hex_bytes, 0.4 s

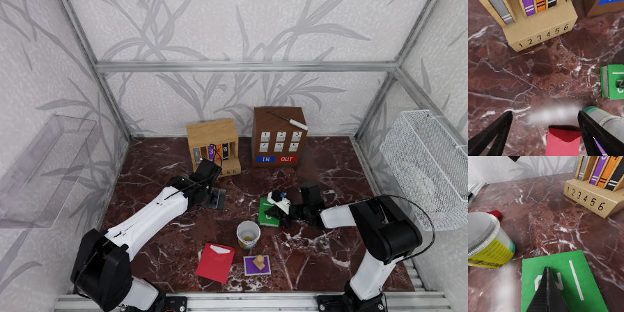R 130 849 429, -85 48 22, 28 5 96, 0. L -93 746 432, 7 89 44, 99 0 -16, 93. Camera 889, 0 77 64, 100 0 0

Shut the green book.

7EF7F98168017FA7FDFFF800800800800800800011
